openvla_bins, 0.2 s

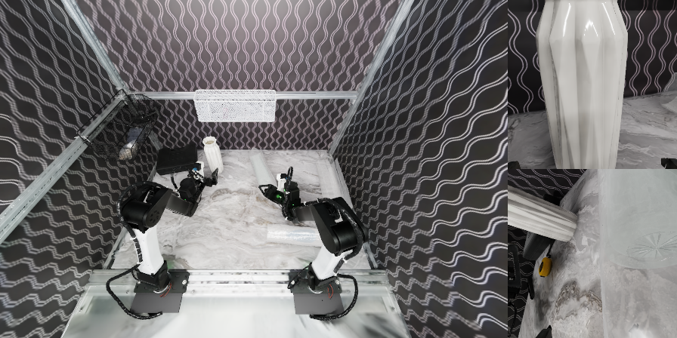R 52 103 838, -67 -29 68, 55 42 72, 49. L -243 -2 871, 25 -74 62, 97 19 -17, 94. Camera 800, 0 -63 -78

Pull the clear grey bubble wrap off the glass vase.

128 126 130 128 128 128 136 106 157 106 105 124 130 255
